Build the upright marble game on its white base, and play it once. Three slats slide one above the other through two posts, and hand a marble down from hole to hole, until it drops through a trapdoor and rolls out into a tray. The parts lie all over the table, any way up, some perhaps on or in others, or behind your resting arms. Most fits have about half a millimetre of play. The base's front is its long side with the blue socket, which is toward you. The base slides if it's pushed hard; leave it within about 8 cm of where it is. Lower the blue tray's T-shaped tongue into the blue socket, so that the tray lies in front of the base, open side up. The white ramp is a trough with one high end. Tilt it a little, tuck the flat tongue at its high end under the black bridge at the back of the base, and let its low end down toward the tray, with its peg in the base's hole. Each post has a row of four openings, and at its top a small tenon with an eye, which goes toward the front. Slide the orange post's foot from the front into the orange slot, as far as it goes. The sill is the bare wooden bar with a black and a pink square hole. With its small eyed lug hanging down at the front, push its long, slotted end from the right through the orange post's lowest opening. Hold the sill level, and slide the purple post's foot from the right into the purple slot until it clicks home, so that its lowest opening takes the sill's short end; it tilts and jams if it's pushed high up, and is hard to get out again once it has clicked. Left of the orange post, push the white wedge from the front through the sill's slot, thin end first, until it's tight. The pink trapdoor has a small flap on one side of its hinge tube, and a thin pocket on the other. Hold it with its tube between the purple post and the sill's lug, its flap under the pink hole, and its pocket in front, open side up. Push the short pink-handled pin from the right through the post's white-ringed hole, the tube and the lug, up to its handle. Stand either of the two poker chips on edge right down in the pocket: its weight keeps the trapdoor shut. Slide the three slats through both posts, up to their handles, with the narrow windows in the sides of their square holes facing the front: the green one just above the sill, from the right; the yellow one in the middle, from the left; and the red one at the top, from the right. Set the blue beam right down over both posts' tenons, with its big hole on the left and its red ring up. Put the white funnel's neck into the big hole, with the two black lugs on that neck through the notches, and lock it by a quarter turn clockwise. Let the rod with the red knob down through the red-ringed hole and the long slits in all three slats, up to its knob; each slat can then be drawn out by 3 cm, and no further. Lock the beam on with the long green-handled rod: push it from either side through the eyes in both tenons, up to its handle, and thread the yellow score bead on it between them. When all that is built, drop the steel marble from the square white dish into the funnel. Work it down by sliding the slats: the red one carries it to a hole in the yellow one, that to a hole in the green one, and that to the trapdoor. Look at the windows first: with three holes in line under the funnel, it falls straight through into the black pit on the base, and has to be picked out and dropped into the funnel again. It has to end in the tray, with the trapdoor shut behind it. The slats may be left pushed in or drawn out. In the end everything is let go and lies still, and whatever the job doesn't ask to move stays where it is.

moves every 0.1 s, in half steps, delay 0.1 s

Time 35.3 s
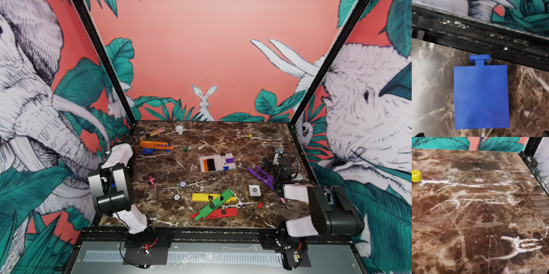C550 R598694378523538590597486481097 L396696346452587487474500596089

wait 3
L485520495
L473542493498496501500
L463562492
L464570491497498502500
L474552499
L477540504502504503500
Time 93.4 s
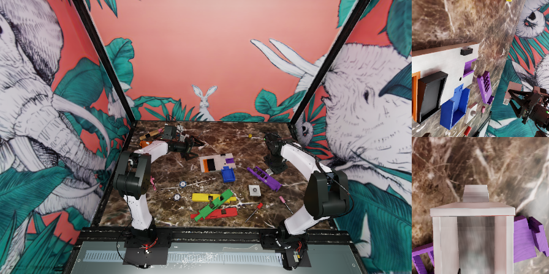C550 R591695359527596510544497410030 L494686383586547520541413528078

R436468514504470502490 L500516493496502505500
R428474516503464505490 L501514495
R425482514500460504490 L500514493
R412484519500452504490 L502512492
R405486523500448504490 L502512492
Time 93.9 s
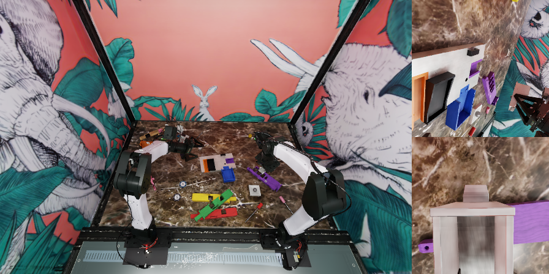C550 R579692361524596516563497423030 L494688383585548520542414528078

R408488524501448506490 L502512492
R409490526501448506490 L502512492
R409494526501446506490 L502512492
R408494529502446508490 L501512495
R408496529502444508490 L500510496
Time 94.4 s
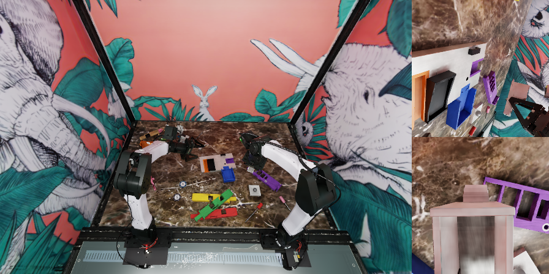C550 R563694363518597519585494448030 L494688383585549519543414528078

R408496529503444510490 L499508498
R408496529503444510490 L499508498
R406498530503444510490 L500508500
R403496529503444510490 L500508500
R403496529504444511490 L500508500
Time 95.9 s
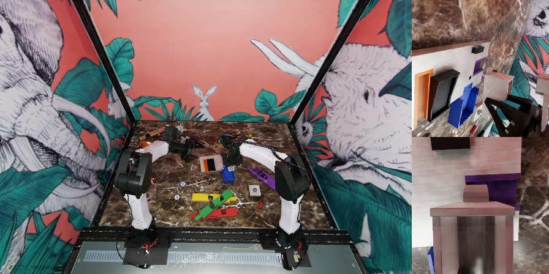C550 R536702370501598521599496511030 L494689382585549518543415529078

R473510509502494508490
R476512507502496508490
R478514506502496508490
R477514504502496508490
R479510503501496506490
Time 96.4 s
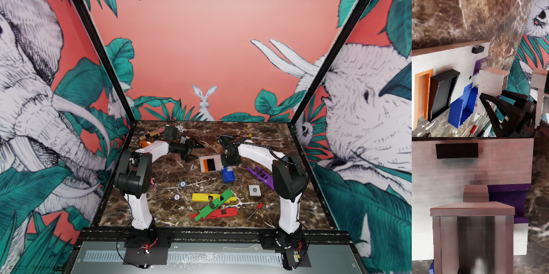C550 R535705372501598522599497512030 L494689382585549518543415529078

R479504503501496506490
R480498502501496506490
R480496502502496508490
R480496502502496508490
R480496502502496508490
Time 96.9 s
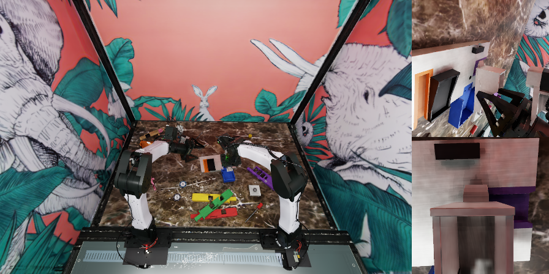C550 R535707372501598522599497513030 L494689382585549518543415529078

R481494499500496507490
R481494499500496507490
R481494499500496507490
R481494499501498506490
R482494501501498506490
R482494501501498506490
R482494501501498506490
R482494501501498506490
R482494501501498506490
R482494501501498506490
R485494502501498506490
R490494503
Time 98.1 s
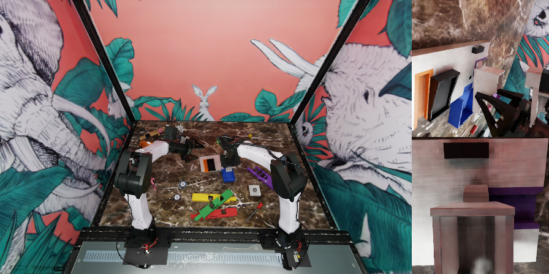C550 R533707372499598522599498514030 L494689382585549518543415529078

R493494504
R498494504
R498494504
R498496504
R498496504
R498494504
R499496503
R499496503
R498498508
R496500514
R496502514
R495500519
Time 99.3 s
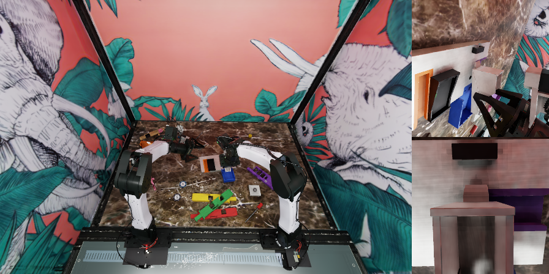C550 R532708372498598522599499514030 L494689382585549518543415529078

R495498524
R495496524
R499494519
R501494513
R503492512
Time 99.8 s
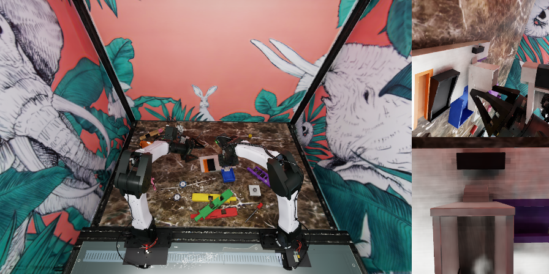C550 R531709373497598521599499515030 L494689382585549518543415529078

R502492511
R500490512
R500492512
R503492512
R503492512
R503492512
R502492511
R503492512
R501492509
R499492510
R501492509
R501492509
R500494507
R501494506
R501494506
R502494508
R501494506
R501494506
R501494506
R501494506
R501494506
R501494506
R501496506
R503496505
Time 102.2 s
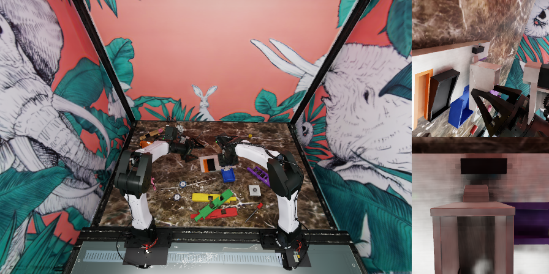C550 R531708374497597522599500515030 L494689382585549518543415529078

R502498503
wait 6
R505504501
R508506505
R506506503
R503506501
R500506500
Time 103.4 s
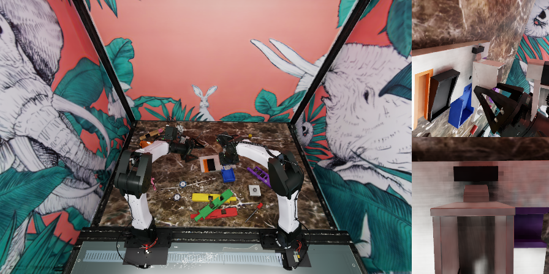C550 R532708375497597523599500515030 L494689382585549518543415529078

R499506498
R499506498
R499506498
R499504498
R499504498
R499506498
R499506498
R499506498
R501504497
R501504497
R501504497
R501504497
R501504497
R501504497
R501504497
R501504497
R501504497
R501504497
R501504497
R501504497
R501502497
R501502497
R501502497
R501502497
R501502497
R501502497
R501502497
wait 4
R500502500497502499490
R498506501
R499506505
R497500511501502502490
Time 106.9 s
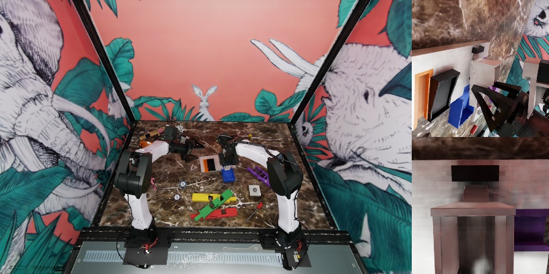C550 R532709375497597522599500515030 L494689382585549518543415529078

R496500514
R496500516503502501490
R496500514
R498500513
R499500510
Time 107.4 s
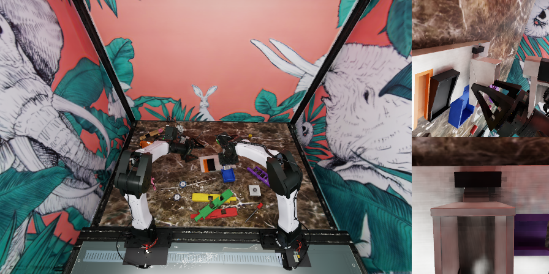C550 R531709376497597523599500515030 L494689382585549518543415529078

R499500510
R499500510
R499500510
R500500507
R500500500
R500500500
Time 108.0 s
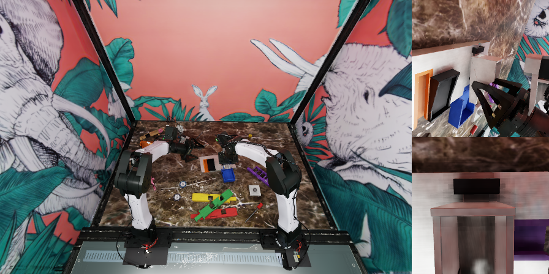C550 R531709377497597523599500514030 L494689382585549518543415529078

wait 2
R500500500503500501490
R498500501
R498500501505500501490
R499500503507500500490
R499500503505500501490
hold
R500498496
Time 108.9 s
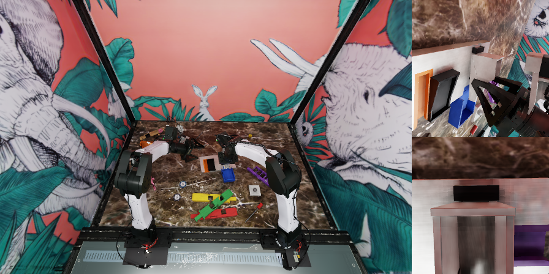C550 R531710378497597525599499514030 L494689382585549518543415529078

R500498496
R500498496
R500498496
R500498496
R500498496
R500498493
R501498495
R501498495
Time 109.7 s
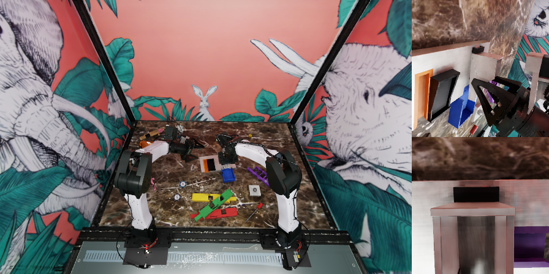C550 R531710378497596526599500514030 L494689382585549518543415529078

R501498495
R501498495
R502496492
R503496489501500502490
R503494489
R504494491
R504494491
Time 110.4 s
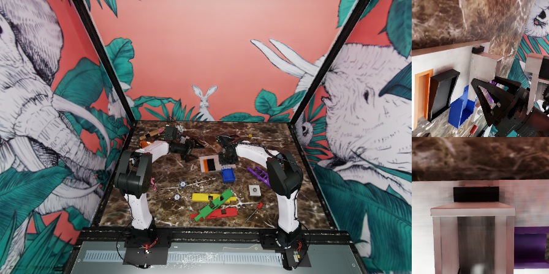C550 R531710378496596528599501514030 L494689382585549518543415529078

R504494491
R504494491
R506494490
R504494491
R504494491
R504494491
R504494491
R504494491
R504494491
R504494491
R503494494
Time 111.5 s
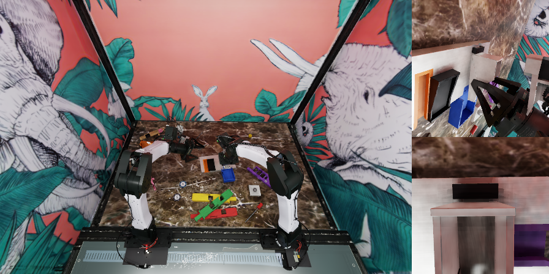C550 R531710378495596527599501514030 L494689382585549518543415529078

R502496496
R500496500
R501496502
R499496503
R499496503
R499496503
R499496503
R499496503
R499496503
R499496503
R499496503
R499496503
R498496501
R498496501
R499496503
R499496503
R499496503
R499496503
R499496503
R499496503
R499496503
R499496503
R499496503
R499496503
R499498503
R498498504
R498498504
R498498504
R499496505
R499496505
R499496505
R499498505
R498498504
R499496505
R499498505
R498496504
R498496504
R499498505
R499500505504498500490
R498502504510498501490
R498504504513498502490
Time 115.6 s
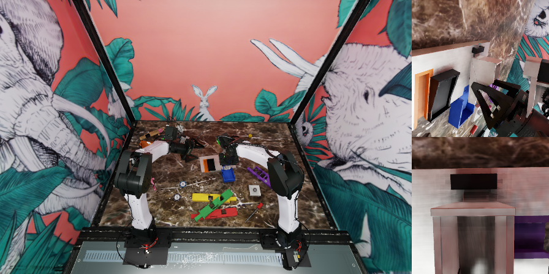C550 R532710376496596526599500514030 L494689382585549518543415529078

R499506505515500503490
R496506509516500504490
R494506510518500503490
R493508511519500505490
R493510511519500505490
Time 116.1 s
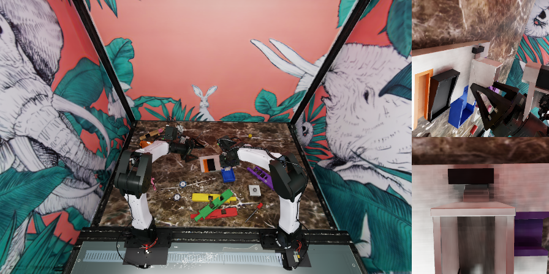C550 R532710376496595532599499514030 L494689382585549518543415529078

R493510511515500505490
R493510511509500504490
R493510511506500503490
R493510511506500503490
R493510511506500503490
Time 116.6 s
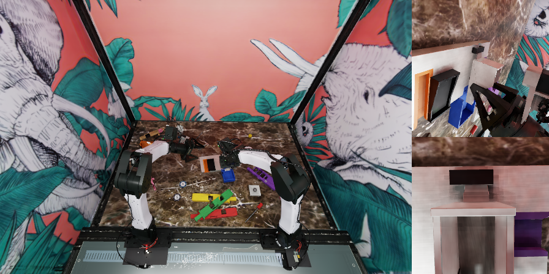C550 R532710376496593537599499514030 L494689382585549518543415529078

R493510511506500503490
R493510511506500503490
R493510511506500503490
R493510511505500504490
R500500500500500500490
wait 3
R499500503
R496500505
R495500508
R494500510
R494498513
R490498515
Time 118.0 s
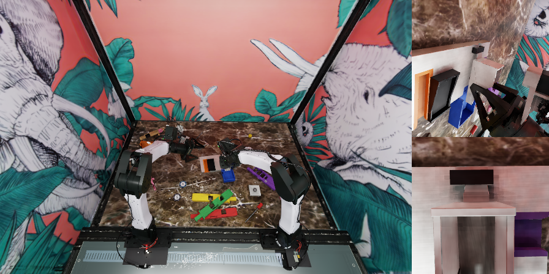C550 R532710376496593537599499514030 L494689382585549518543415529078

R490500515
R490502515
R490502515
R490502515
R490500515
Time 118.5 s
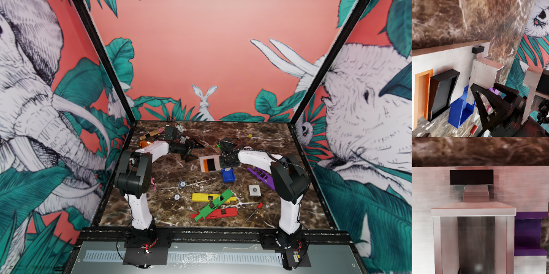C550 R532710376496593536599498514030 L494689382585549518543415529078

R492500514
R494498513
R493498511
R493498511
R493498511
R493498511
R493498511
R494498510
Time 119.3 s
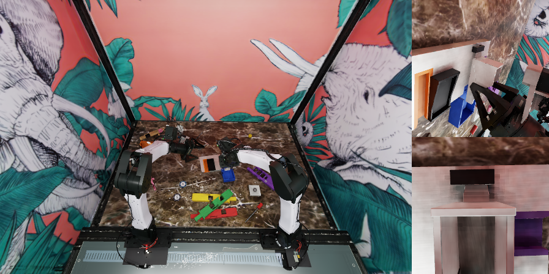C550 R532710376497593536599498514030 L494689382585549518543415529078

R494498510
R495498508
R495498508
R495498508
R495498508
R495498508
R497498506
R497498506
R497498506
R497498506
R497498506
R497498506
R497498506
R498498504
hold
